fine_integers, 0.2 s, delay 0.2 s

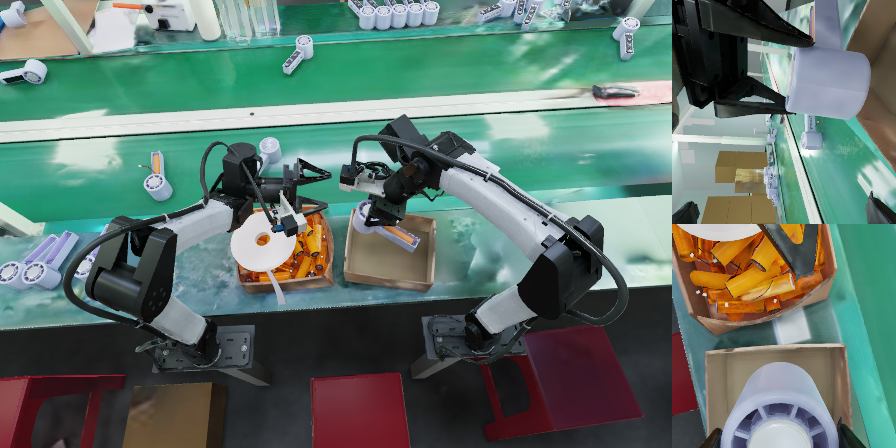R 246 -77 198, 8 46 -89, 97 -23 -4, 59. L 293 24 211, 1 -99 -15, -17 15 -97, 91. Camera -151 3 899, 46 0 -89, -4 -100 -2
24587,-7734,19815,-21832,-17112,-5004,5868,29286,2383,21057,2100,-23008,19760,9076

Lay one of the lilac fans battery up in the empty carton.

25788,-10899,18383,-24919,-14228,-5045,1797,34774,4714,22020,6095,-22446,18835,9158
